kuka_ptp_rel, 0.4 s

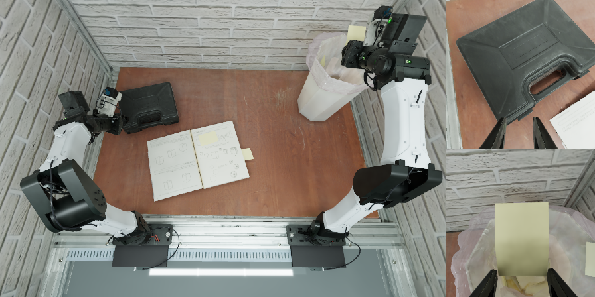R joints -7 106 119 -47 -1 -1, 516 -371 351, 81 -9 -57, -11 -99 0, 50. L joints 25 96 67 -31 26 36, 400 405 131, 60 -21 -77, -32 -95 1, 30. Camera -12 37 844, 38 -1 -92, 0 -100 2

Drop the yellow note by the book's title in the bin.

R: PTP_REL {A1 -0.69, A2 1.17, A3 1.61, A4 -0.45, A5 0.48, A6 0.48}
R: GRIP(44.0)
L: GRIP(29.6)
